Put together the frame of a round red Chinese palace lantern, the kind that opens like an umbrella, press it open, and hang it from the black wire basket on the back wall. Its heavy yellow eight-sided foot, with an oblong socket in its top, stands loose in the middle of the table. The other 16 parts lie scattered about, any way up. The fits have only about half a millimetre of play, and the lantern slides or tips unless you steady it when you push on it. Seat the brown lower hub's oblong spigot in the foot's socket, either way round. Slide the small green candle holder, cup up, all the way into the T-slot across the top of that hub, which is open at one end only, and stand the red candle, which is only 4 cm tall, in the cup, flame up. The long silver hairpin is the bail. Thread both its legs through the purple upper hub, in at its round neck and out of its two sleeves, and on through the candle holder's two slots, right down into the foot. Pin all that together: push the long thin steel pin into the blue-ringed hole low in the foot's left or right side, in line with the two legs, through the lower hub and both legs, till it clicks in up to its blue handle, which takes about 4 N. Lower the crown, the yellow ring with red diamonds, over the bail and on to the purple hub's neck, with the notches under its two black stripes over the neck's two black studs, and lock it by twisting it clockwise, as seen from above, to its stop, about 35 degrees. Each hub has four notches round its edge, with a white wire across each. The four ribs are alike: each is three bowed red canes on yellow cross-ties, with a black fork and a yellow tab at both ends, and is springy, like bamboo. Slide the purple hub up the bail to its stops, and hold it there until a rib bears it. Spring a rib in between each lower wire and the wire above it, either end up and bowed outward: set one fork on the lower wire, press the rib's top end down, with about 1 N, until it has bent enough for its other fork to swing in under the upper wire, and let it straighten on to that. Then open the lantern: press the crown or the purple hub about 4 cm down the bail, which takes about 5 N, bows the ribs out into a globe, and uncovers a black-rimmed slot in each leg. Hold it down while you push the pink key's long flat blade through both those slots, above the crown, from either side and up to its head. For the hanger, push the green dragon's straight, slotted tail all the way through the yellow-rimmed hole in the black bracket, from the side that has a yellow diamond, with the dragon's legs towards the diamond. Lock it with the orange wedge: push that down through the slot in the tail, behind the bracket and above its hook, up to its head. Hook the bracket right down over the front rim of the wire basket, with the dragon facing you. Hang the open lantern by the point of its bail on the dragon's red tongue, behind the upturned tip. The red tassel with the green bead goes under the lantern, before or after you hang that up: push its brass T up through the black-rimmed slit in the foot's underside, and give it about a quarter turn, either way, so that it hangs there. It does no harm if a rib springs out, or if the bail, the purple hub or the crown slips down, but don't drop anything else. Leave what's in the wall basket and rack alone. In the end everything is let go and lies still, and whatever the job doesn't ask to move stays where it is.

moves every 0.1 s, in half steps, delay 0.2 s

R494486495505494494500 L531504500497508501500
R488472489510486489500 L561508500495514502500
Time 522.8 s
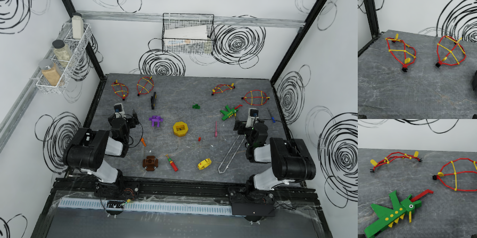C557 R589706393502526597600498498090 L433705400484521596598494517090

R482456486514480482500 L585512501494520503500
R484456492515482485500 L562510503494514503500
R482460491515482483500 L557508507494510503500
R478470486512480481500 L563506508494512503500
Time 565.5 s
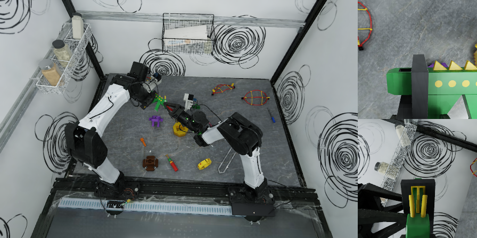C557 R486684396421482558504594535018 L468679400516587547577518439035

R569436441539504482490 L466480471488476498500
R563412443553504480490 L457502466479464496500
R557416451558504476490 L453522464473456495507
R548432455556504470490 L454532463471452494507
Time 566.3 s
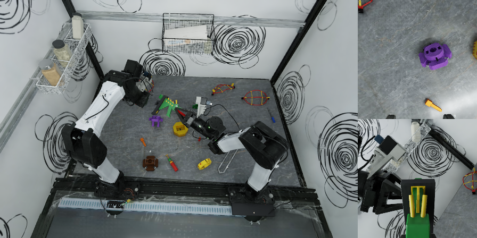C557 R500673382419481555526573563018 L459678393509593536592506461041

R488480505537504472490 L475582453463448497500
R491474504526502484490 L477584454463448497500
R499478502517500493490 L479582453463448497500
R501480498511500497490 L481580454463448497500
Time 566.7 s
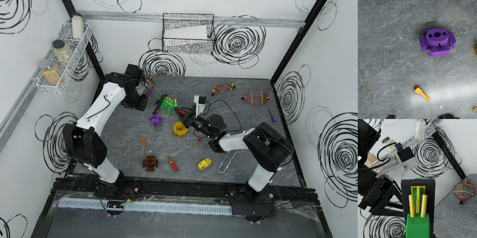C557 R499672383417484554537557574018 L457686387505597524598499482041

R501478498510500498490 L485582451463448497500
R501478498509500500490 L488586449463448497500
R503476499508500502490 L494588447464448495500
R504478497505498503490 L498590447464448495500
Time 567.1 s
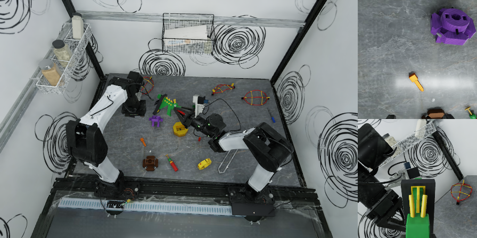C557 R498673383417485554539554575018 L455695382503599511600497505041

R504480497 L505588451467450494500
R503486499 L510582455471456496500
R502494501 L511572461475462496500
L511562465479468498500
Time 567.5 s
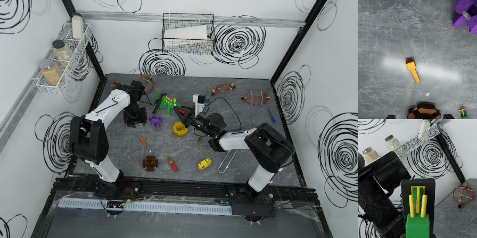C557 R499670382417482552537552577018 L455707375505600497596496527041

R502506501 L511554470482474500500
R502504501 L508548471482478500500
R502504501 L506544471484482501500
R500504500 L507540470484486501500
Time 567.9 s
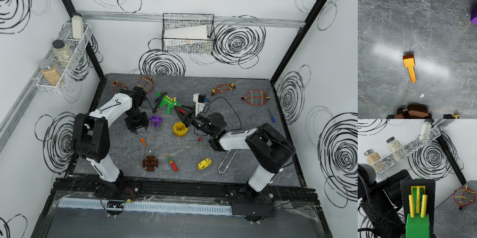C557 R499669382417482552537552577018 L456713373508599492592496540041

R500504500 L505538469486488502500
L504536471485490503500
L502536470485490503500
R500504500 L502536470485490503500
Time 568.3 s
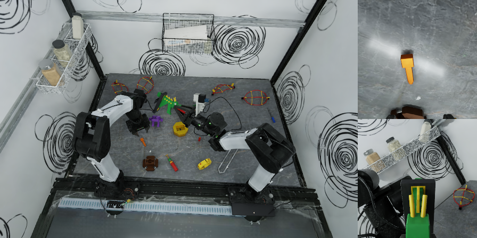C557 R499669382417482552537552577018 L457716372509599491589496545041

R500504500 L502532470485492503500
L501526471487494504500
L499522475487496503500
L498520474489498503500
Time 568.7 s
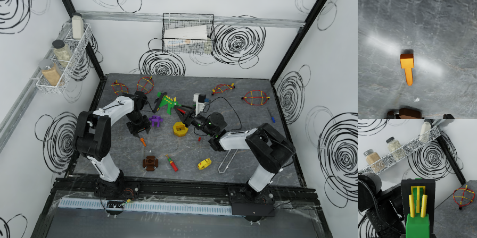C557 R499669382417482552537552577018 L458718371510599489588496548041

L496520473488498505500
L496520473488498505500
L496516478489498503500
L497510485492498503500
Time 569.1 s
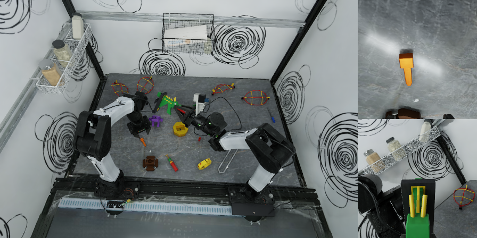C557 R499669382417482552537552577018 L458719370510599488587497549041

L497504489
L497500492
L499500493
L498500495
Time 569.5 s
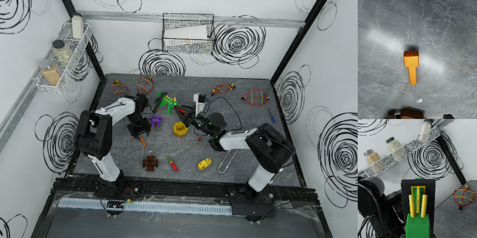C557 R499669382417482552537552577018 L458720369509599485587499550041

hold
hold
hold
hold
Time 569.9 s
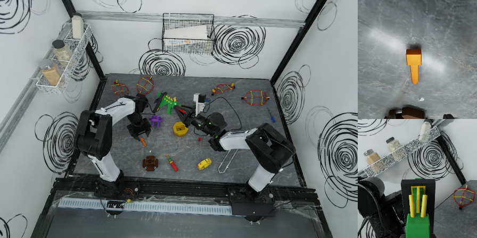C557 R499669382417482552537552577018 L458720368509598484587500550041

hold
L487520516
L476534528500498500500
L472544537
L475534539
L484530535508500497500
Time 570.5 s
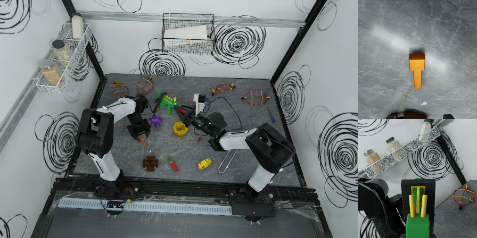C557 R499669382417482552537552577018 L456724369508598481586503551041

L490528528508502497500
L492530525507502499500
L491530522507500499500
L493522521507500499500
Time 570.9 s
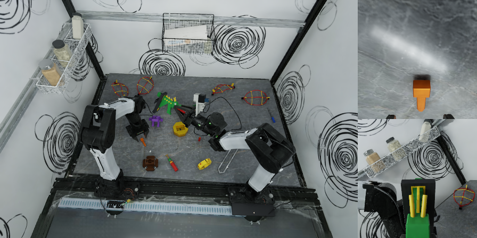C557 R499669382417482552537552577018 L454729371509598481586502551041

L495518518507500499500
L498516517507502499500
L500520513507502499500
L500520513505502498500
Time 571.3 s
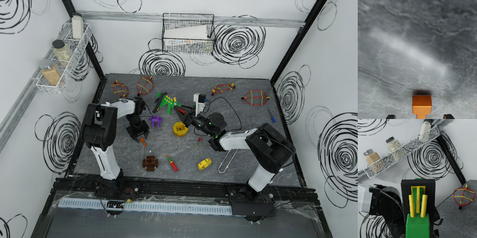C557 R499670382417482552537552577018 L454732372509598481586502551041

L500516513505502498500
L501510516507502499500
L500506513507502499500
L500504513507502499500
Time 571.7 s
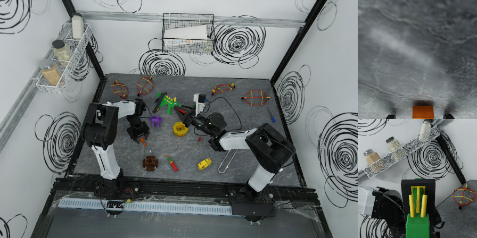C557 R499670382417482552537552577018 L454734371509598481586502551041

L498502512505502498500
L499502515505502498500
L500502513505502498500
L501500512
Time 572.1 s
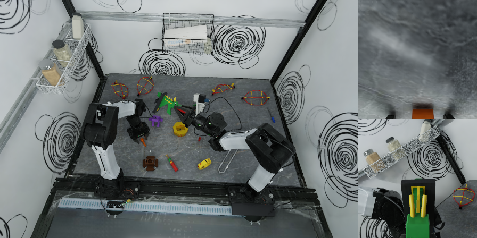C557 R499670382417482552537552577018 L454735372509598481586502551041

L501500512
L499500511
L500500509
L498500508503498499460
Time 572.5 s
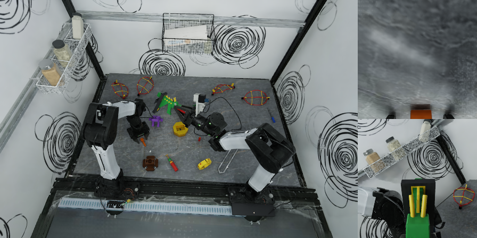C557 R499670382417482552537552577018 L454735372509598482587501550041

L500500509503498499460
L500500504502500501481
L502500501500500500485
L502500501500500500485
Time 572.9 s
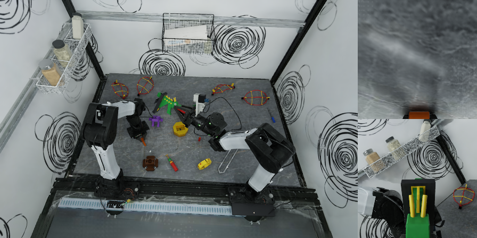C557 R499670382417482553537553577018 L454735373510598483586500551015

L502500501500500500485
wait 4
L500476500502502501490
L497454501
L491426504512514504490
L484402501520524506490
L482412491517524507490
L481410493520528508490
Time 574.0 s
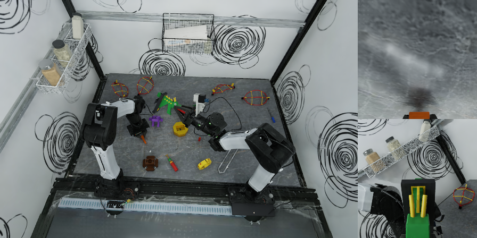C557 R499670382417482553537553577018 L454729376510599490588496547015

L484412492520534510490
L486428488515528510490
L493416496520532508490
L496412498522534509490
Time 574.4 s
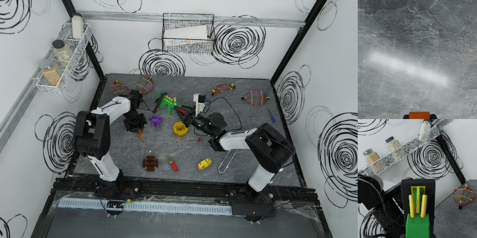C557 R499670382417482553537553577018 L452717378507600501593493535015

L497424496518530509490
L502416501522532509490
L503414504524534510490
L503426499520528508490
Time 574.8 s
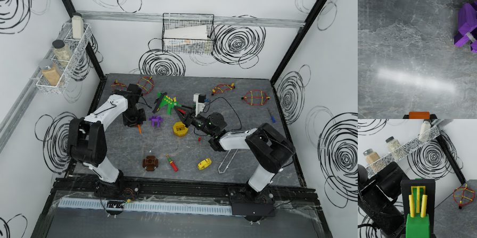C557 R499670382417482553537553577018 L453707381506599512597492521015

L504416505523530507490
L508412506525532508490
L507422504522528509490
L511416506525530508490
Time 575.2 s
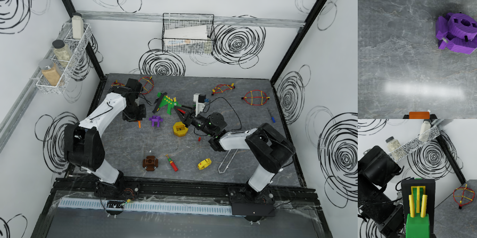C557 R499670382417482553537553577018 L455697384506597522600493507015

L512412506527532509490
L508420506523528507490
L512414508528530508490
L513410509528532508490
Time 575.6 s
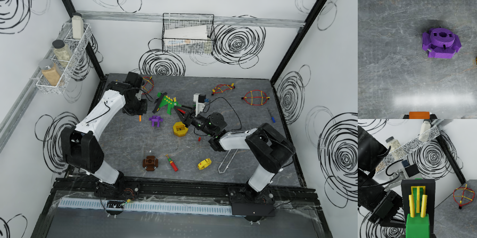C557 R499670382417482553537553577018 L458687388507594533600495492015

L515418506525530508490
L520412510528530508490
L521414511528532508490
L518422509526528507490
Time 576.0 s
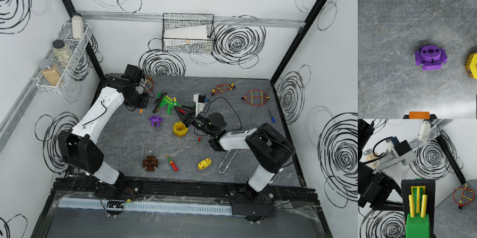C557 R499670382417482553537553577018 L461676392510590543598499478015

L524420515528530508490
L530420516528530508490
L531424518526530507490
R478500500 L534426522526528507490
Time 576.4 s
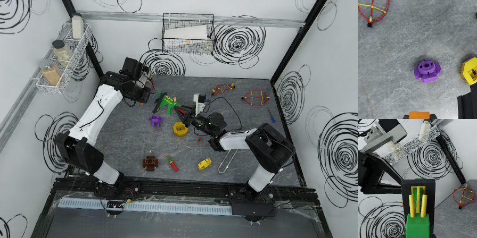C557 R499670382417482553537553577018 L465665395515584552593505465015

R462498500 L534434522523526507490
R452496502 L536438521521526507490
R450482501 L533444515520522506490
R457476505505504503490 L523460507516518504490
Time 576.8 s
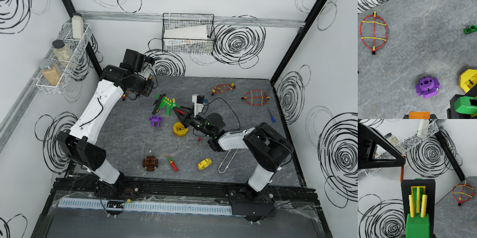C557 R495673382416485552537554576018 L471656400520578559588512454015

R464478508505506503490 L516472499514516503490
R468484510504506502490 L513478497512514502490
R470486509504506502490 L512478499513512500490
R473486509 L513480497512510499490
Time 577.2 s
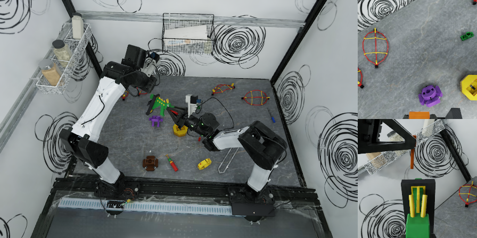C557 R490671382416483551536553577018 L473653402522576561585516449015

R473484509 L513482496512510499490
R478482507 L513484493510510498490
R478482507 L513484493510508498490
R479484505 L510480494511508497490
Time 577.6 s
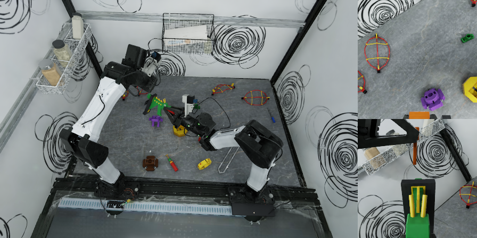C557 R487672382416483552537553577018 L474653402523575562583519447015

R479484505 L509478491511508497490
R485484503 L506480492509506496490
R489484503 L506478489509506496490
R491484504 L506476489509506496490
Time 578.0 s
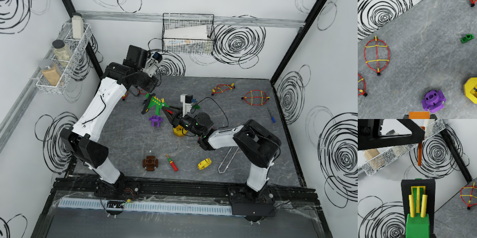C557 R485672383416483552537553576018 L475653403524574563582520446015

R489482503 L504478488509506496490
R489484503 L504478488507504495490
R492486503 L503482490506502497490
R495494502 L504490497
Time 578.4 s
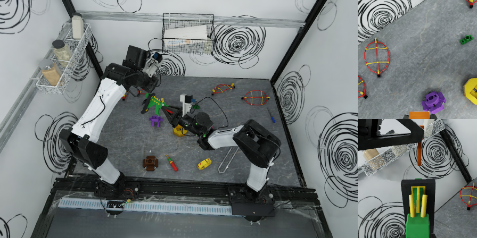C557 R485671383417482552537553577018 L475652402526572564581520445015

hold
L501506503
L499506502
L499506502
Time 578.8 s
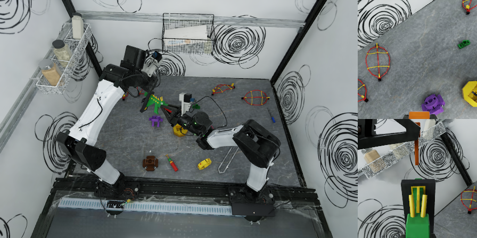C557 R484670383417482553538552577018 L475649401527570566581520445015

L499506502
L499504502
L499504502
L499504502
L499504502
L499504502
L498510499
L497516496
L497520494497500501490
L496510491
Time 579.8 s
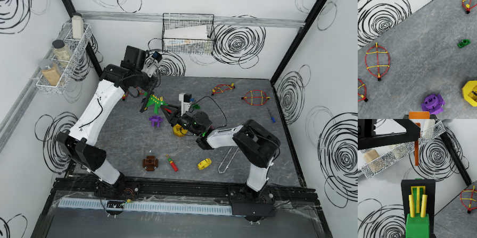C557 R484670383417482553538552577018 L475652401526572564581520445015

L496498491
L496492491506502497490
L496486491506502497490
L497482494507500495490
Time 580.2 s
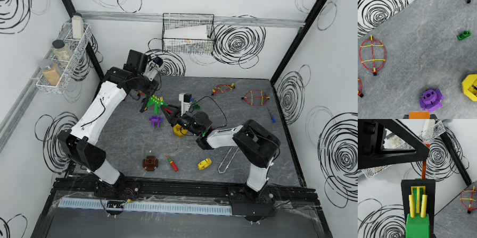C557 R484670383417482553538552577018 L475657401525574562580520444015

L497484494506500497490
L498484495505500496490
L498482495505500496490
L497484494
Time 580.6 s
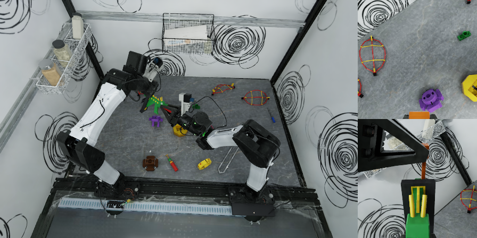C557 R484670383417482553538552577018 L475657400526573563581520444015

L497484494
L498484495
L499488497
L500496500
hold
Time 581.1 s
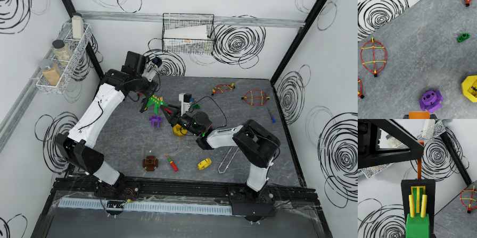C557 R484670383417482553538552577018 L475655399527572564581520444015

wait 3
L497500501497496496490
L497500501497494492490
L497500501496494491490
L497500501497494492490
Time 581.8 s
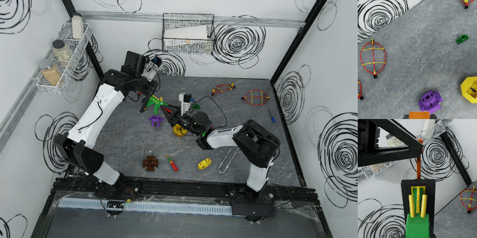C557 R484670383417482553538552577018 L475654400528572564581518444015

L497500501498496495490
hold
hold
L496500500
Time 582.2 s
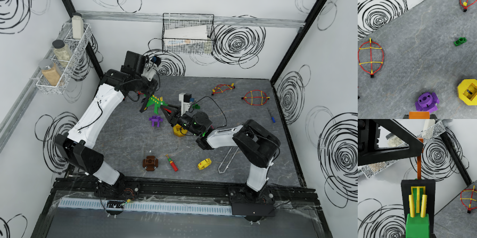C557 R484670383417482553538552577018 L475654400529571564583516446015

L496500500
L496500500
hold
hold
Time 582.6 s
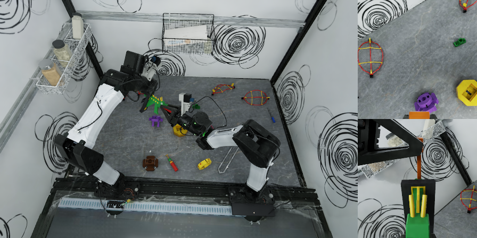C557 R484670383417482553538552577018 L475654400529571564583515446015

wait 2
L501502498
L500502496
L499502497
L501502498
hold
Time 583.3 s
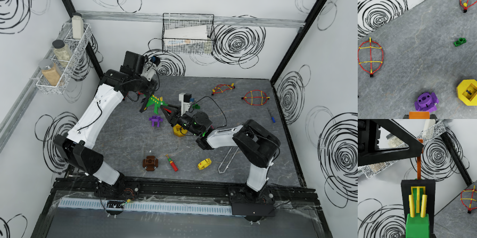C557 R484670383417482553537552577018 L475654399529571564583515446015

hold
L497508496499498497490
L492514494497496496490
L489522490
L489524490
